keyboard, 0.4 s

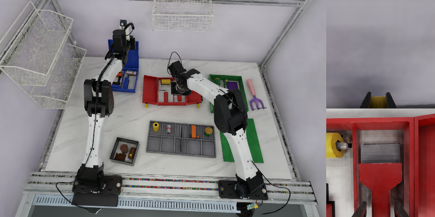R 107 825 595, 0 92 39, 100 -1 1, 33. L -174 672 854, 7 25 97, 100 0 -7, 16. Camera 853, 2 86 51, 100 -2 0

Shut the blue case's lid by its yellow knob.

L> a2 r17 s47 k4 x16
